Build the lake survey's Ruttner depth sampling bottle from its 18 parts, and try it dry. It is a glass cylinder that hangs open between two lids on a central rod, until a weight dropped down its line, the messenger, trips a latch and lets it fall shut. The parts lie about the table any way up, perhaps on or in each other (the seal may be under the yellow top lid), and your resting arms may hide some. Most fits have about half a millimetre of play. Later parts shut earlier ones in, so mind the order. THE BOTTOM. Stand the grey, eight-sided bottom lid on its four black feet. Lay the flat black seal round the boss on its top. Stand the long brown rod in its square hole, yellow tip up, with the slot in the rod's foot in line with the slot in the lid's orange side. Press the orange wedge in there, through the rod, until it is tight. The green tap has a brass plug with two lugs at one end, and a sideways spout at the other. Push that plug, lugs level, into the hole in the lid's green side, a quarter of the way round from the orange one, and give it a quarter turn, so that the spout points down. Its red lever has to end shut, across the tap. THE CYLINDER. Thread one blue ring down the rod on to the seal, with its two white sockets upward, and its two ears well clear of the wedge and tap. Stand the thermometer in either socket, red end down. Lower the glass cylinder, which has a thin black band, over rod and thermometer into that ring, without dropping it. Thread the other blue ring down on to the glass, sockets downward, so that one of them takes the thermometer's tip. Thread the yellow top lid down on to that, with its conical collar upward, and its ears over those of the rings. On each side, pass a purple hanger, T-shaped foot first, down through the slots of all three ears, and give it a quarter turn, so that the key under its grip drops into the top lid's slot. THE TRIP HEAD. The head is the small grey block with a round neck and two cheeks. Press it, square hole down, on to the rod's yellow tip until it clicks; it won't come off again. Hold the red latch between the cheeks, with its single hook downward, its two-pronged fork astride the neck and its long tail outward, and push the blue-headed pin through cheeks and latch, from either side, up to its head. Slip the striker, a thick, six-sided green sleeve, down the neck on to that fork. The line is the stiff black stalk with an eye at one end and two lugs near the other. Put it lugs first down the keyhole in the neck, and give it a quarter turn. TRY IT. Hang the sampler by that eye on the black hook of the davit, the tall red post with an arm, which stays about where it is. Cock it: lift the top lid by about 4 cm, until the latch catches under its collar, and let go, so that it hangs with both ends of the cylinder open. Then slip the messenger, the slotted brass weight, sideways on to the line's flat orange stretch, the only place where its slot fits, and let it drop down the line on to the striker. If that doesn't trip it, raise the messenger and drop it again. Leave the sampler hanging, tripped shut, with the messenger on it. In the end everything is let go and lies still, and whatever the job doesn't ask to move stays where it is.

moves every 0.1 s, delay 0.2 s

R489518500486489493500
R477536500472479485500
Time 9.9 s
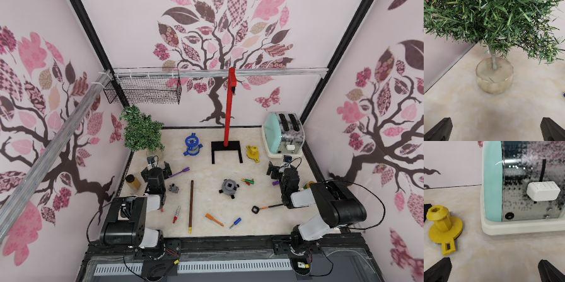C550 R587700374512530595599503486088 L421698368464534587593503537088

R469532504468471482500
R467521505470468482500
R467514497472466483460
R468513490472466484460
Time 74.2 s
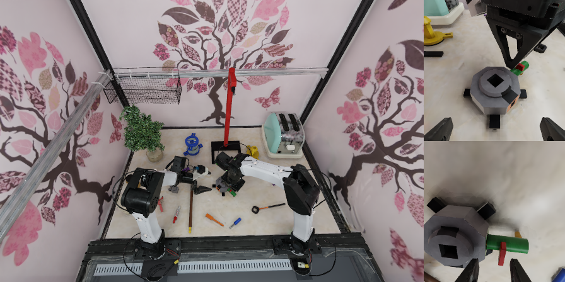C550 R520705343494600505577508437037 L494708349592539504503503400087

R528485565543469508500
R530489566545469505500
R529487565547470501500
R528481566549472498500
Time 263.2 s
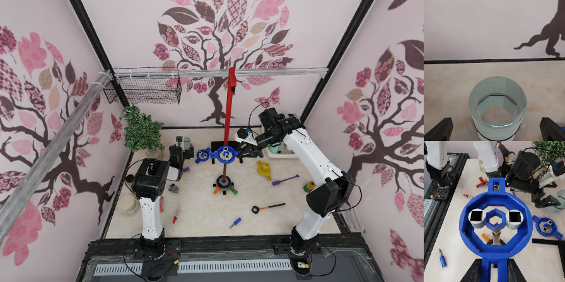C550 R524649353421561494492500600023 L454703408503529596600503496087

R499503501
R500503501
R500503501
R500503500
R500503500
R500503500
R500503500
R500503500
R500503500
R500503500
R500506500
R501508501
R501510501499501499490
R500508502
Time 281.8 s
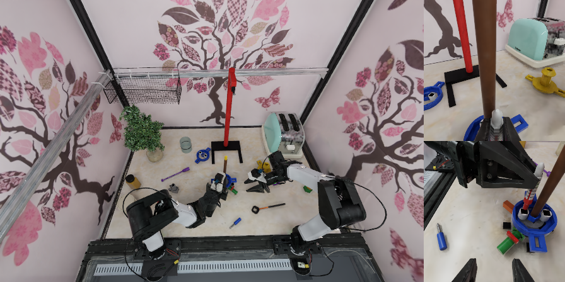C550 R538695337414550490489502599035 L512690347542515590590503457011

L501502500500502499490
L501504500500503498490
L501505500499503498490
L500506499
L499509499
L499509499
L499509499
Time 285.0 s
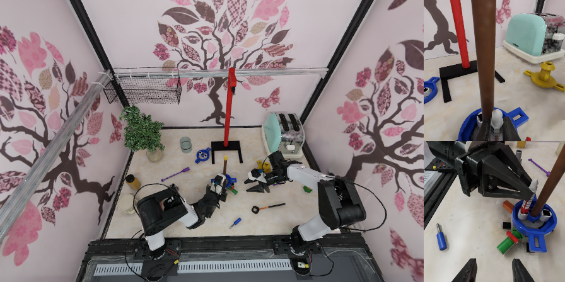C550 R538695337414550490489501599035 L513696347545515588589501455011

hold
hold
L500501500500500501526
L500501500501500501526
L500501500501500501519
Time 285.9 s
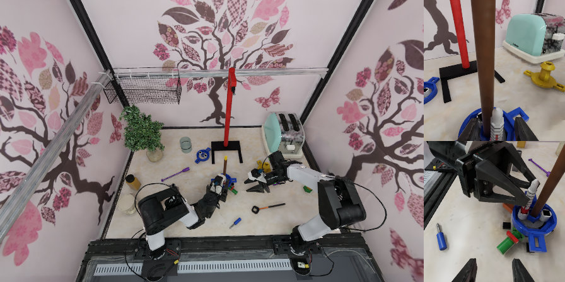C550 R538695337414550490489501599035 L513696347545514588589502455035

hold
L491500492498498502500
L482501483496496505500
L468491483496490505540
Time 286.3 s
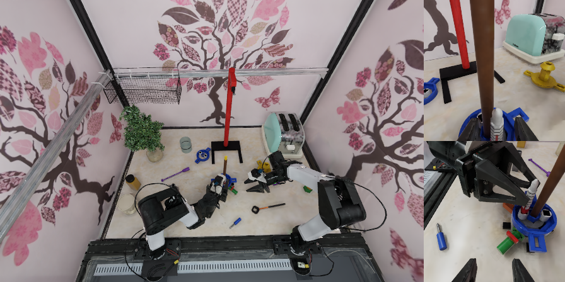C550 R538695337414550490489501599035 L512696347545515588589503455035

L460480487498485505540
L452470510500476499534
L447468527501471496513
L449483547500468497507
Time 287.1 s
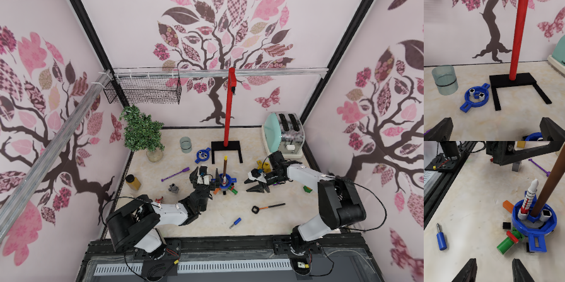C550 R538695337414550490489501599035 L490683357508513599600501491087

L458519564500474500500
L462518568501476498500
L465517570503477496500
L468517566504481495500
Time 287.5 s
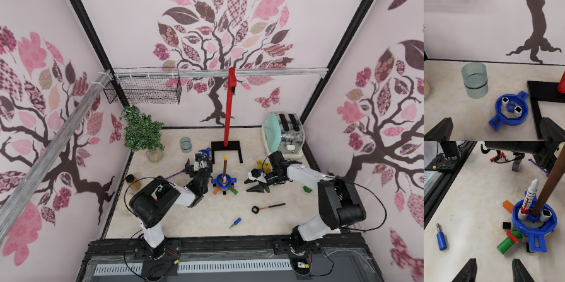C550 R538695337414550490489501599035 L476692378479517596598507520087

L469520561504484496500
L471519548503488497500
L476516539502491497500
L483510528502495498500
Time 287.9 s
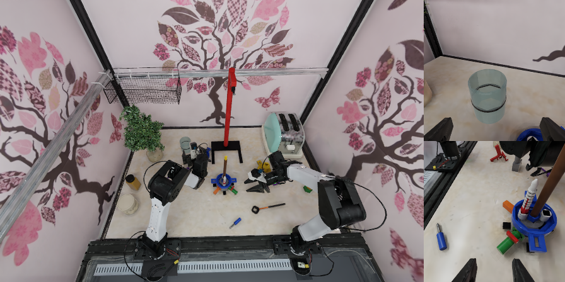C550 R538695337414550490489501599035 L463702402459516590591505540087

L487507523502497498500
L493504514502498498500
L497501509
L501498505
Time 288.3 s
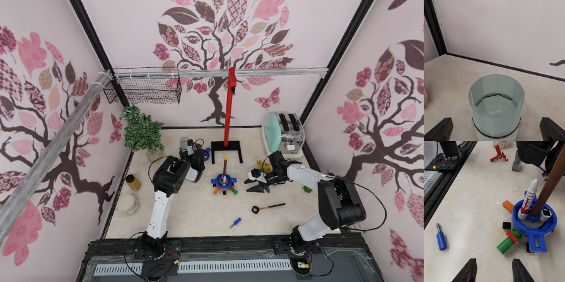C550 R538695337414550490489501599035 L458706408455515588589504545087

L501497505
L501497505
L501498504
L501499503
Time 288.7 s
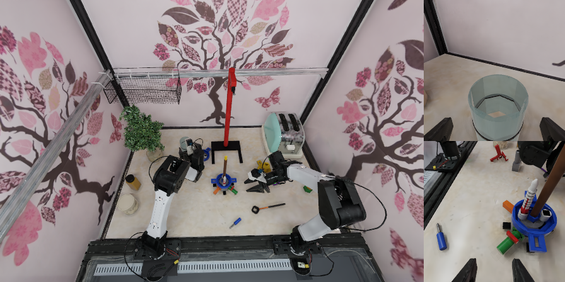C550 R538695337414550490489501599035 L458706409455515588589504545087

hold
hold
hold
hold
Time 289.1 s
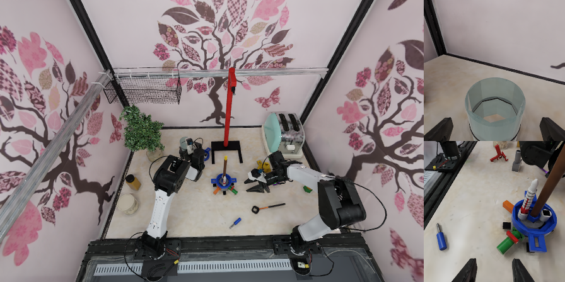C550 R538695337414550490489501599035 L458706410455515588589503545087

hold
L498502504
L497504507499501500500
L495507510
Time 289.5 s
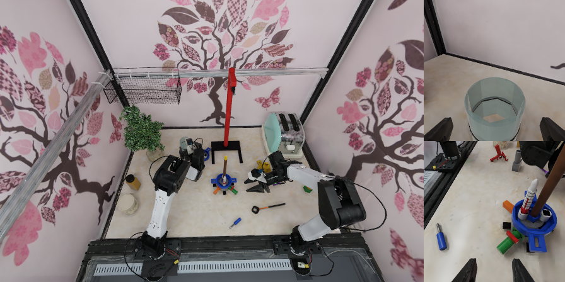C550 R538695337414550490489501599035 L458705410455515588589502545087

L493509512
L493510513
L494510513
L495508511
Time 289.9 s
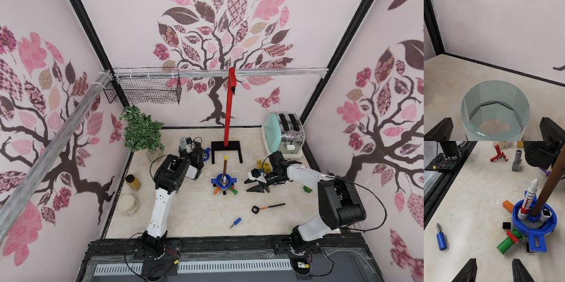C550 R538695337414550490489501599035 L456707414455515588589501546087

L496507510
L496505508
L497505507499500502500
L498504504
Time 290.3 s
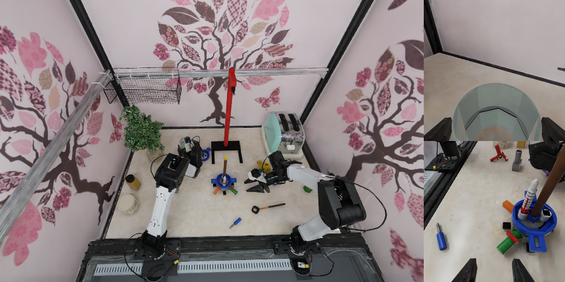C550 R538695337414550490489501599035 L454709417455515588589501546087

L499503502
hold
hold
L499500500499500501460
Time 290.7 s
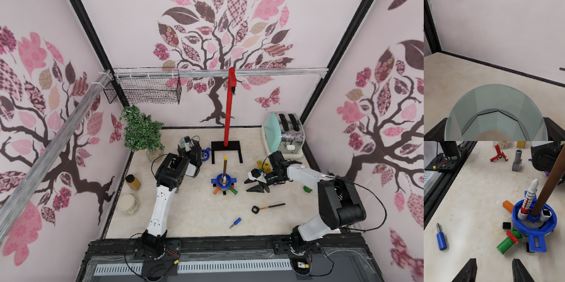C550 R538695337414550490489501599035 L454710419455515588589501546087

L499500500499500501460
L500500500499500501460
L500500500499500500460
L500500500499500500460
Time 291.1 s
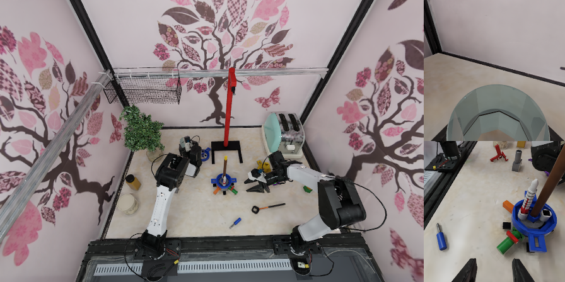C550 R538695337414550490489501599035 L454710419455515588589502546070

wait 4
L500495499
L501490499498500501490
L507479496497502501490
L513468492497503502490
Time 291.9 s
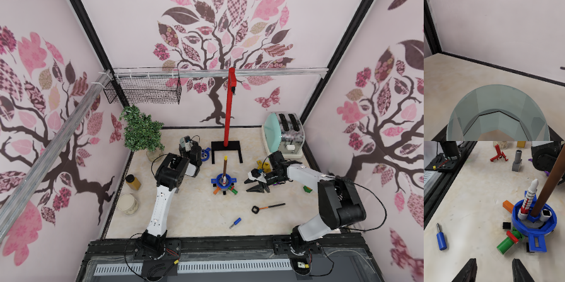C550 R538695337414550490489501599035 L454710419455515588589502546070

L522445485500505501490
L529422480504507499490
L540408474507510497490
L544405470508512496490
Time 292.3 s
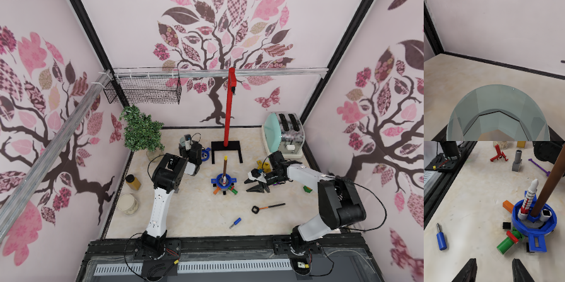C550 R538695337414550490489501599035 L456703415456521587590510543070

L545416464505514497490
L544429460502515498490
L545437457500517500490
L547438456499518501490
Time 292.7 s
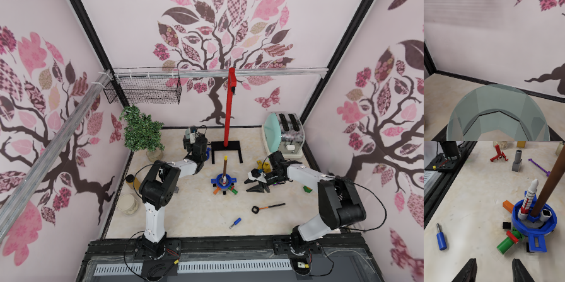C550 R538695337414550490489501599035 L469678407468517593595505532070

L547438456500520501490
L547437456501520501490
L546436457503521500490
L545433457504521498490
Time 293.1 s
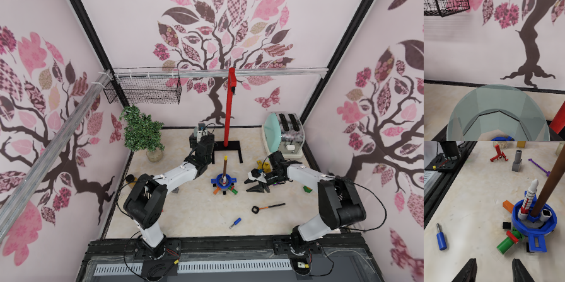C550 R538695337414550490489501599035 L484662394486521597599508513070

L543436451505522496490
L542438446505523495490
L540445441506524493490
L537448440507524492490
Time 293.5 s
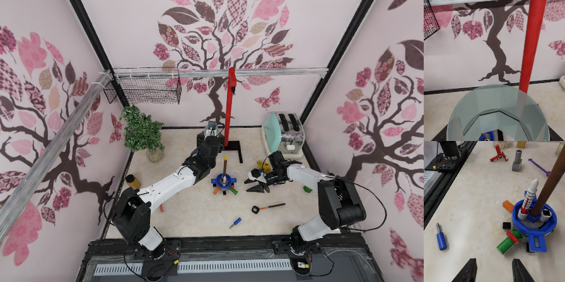C550 R538695337414550490489501599035 L499646378510522597599509488070

L529460445507521491490
L523471450506518491490
L515488461504514493490
L511496470503510495490
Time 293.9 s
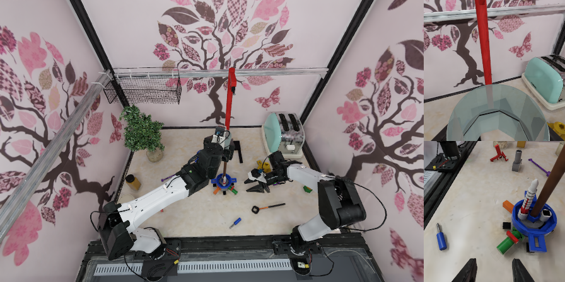C550 R538695337414550490489501599035 L509637362531519593594506468070

L506494482503506495490
L503487489504504494490
L501481494505502492490
L500479494505502492490
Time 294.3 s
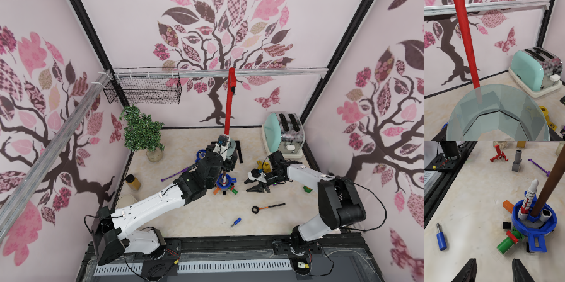C550 R538695337414550490489501599035 L513640354539521590591507459070

L500479495505501492490
L500479495505501492490
L500480495505501492490
L501484497505501493490
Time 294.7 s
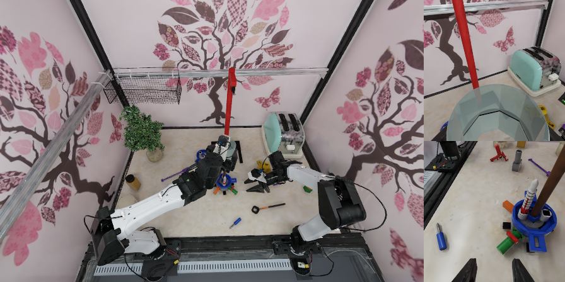C550 R538695337414550490489501599035 L512639353540520589590506458070

L501489499503500495490
L502494500502500497490
L501498501
L501499501
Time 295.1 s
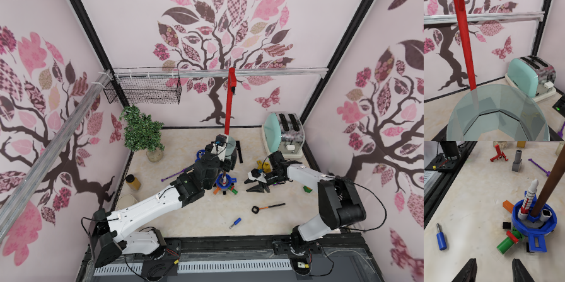C550 R538695337414550490489501599035 L513636353542515590590503457070

hold
L500502501
L500503501
L500503501
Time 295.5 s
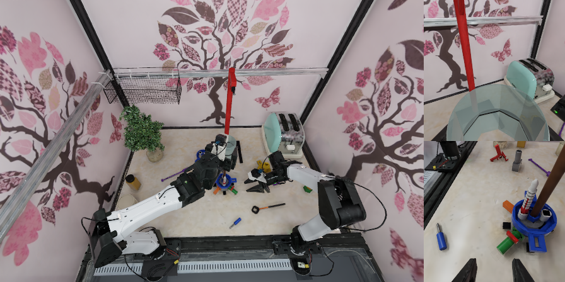C550 R538695337414550490489501599035 L513635353542513590590502457070

L500503501
L500503501
L500503501
L500502501
L500502501
L500502501
L500503501
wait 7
L500506500501500498490
L501510501503501495490
L501523501503501494490
L502527501503501494490
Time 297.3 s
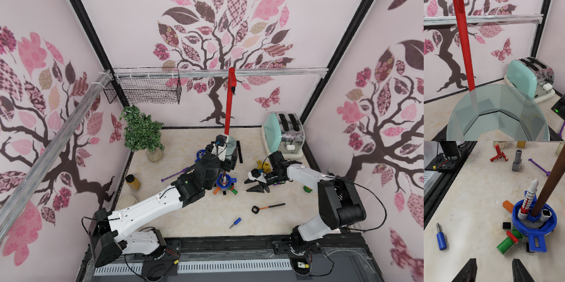C550 R538695337414550490489501599035 L513638353542514590590503457070

L503528500504501493490
L504528500504501492490
L504528500505501492490
L503527501505501492490
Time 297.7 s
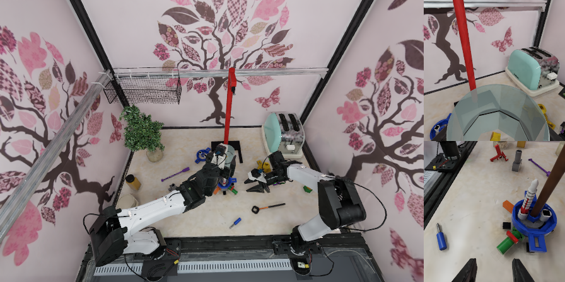C550 R538695337414550490489501599035 L513652353542515589590503457070

L503526501504501492490
L503527501503501494490
L503523500502501495490
L502521500501501497490
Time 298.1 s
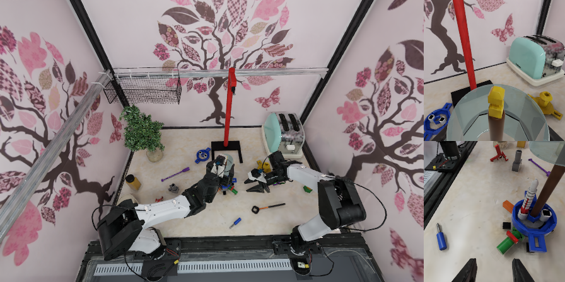C550 R538695337414550490489501599035 L513670353542517589590504457070

L503508500503501494490
L504498500505501491490
L504498501505501491490
L503502502504501492490
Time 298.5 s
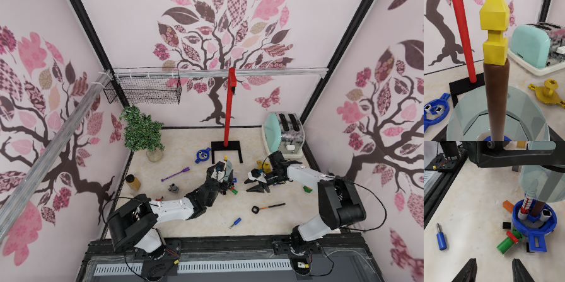C550 R538695337414550490489501599035 L512679353542518589590505457070

L502507502503501494490
L503510501503501494490
L503510501503501494490
L503510502503501494490
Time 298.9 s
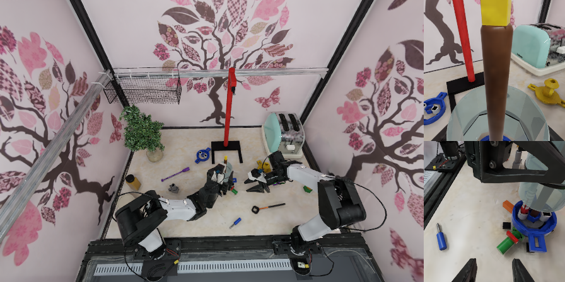C550 R538695337414550490489501599035 L513683353542516589590504457070

L502509502503501495490
L502509502502501495490
L501508502501501496490
L501507501501501497490
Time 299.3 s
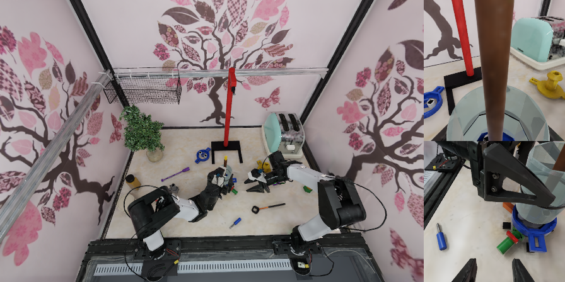C550 R538695337414550490489501599035 L513690353542516589590504457070

L501502501501501497490
hold
L501498500
L501497500
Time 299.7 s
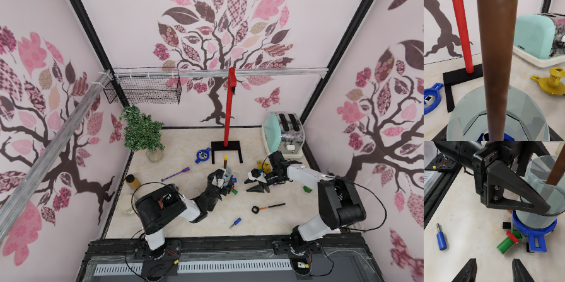C550 R538695337414550490489501599035 L513694354542516589590504457070

L501497500
L501498500
hold
hold
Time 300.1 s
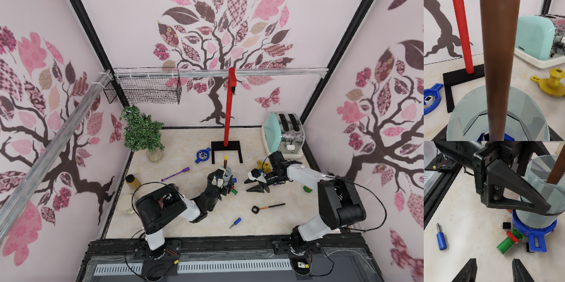C550 R538695337414550490489501599035 L513693354542515590590503457070

hold
hold
hold
hold
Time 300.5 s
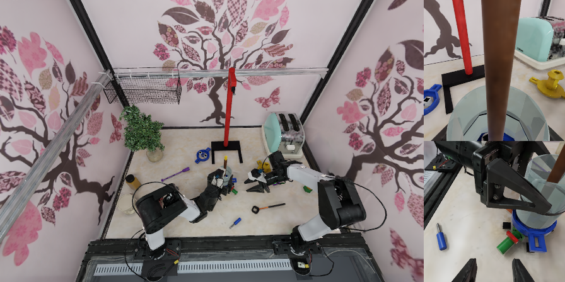C550 R538695337414550490489501599035 L513693354543514589590502457070

hold
hold
L499502500
L498504501499499501490
L499503501
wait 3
L500504500
L501507500
L501509500500499500490
L501508500
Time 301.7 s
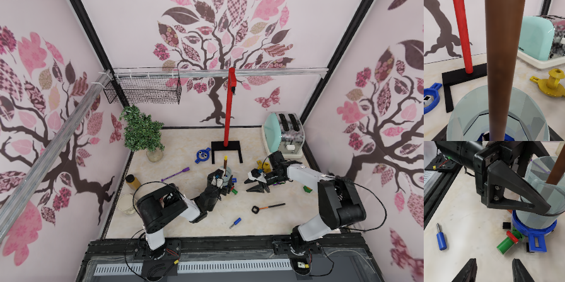C550 R538695337414550490489501599035 L513694354542515589590502457070

L500508500
L500503500
L499502499
L499502499
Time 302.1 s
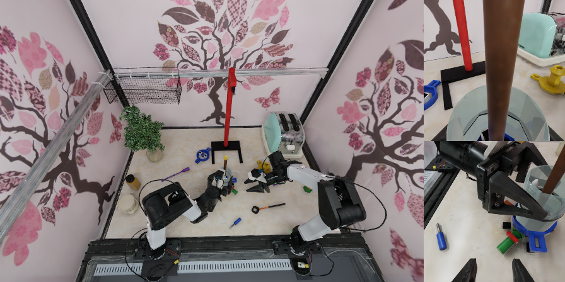C550 R538695337414550490489501599035 L514697354542515590590502457070

L499502499
L499502499
L499502499
L498502500
L498502500
L498502500
L499502500
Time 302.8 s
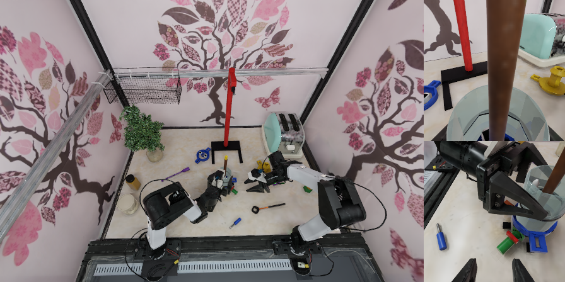C550 R538695337414550490489501599035 L513697354542514590590501457070

L499502500
L499502500
L499502500
L499502500
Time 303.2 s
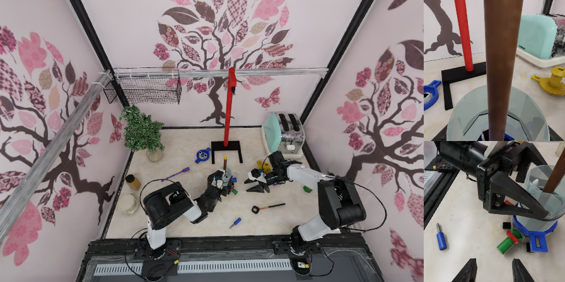C550 R538695337414550490489501599035 L513697354542514590591501458070

L499502500
L499502500
L499502500
L499502500
L499502500
L499502500
L499502500
L499502500
L499502500
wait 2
L500502500500500501519
L500502500500500501519
L500502500500500501517
L502500499
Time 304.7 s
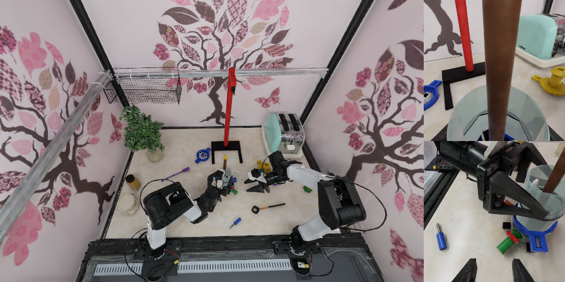C550 R538695337414550490489501599035 L513697354541514590591502459078

L503498499
L503498499
L503498499
L503498499
L498497492499501501500
L492497486498500503500
L489494480496500505500
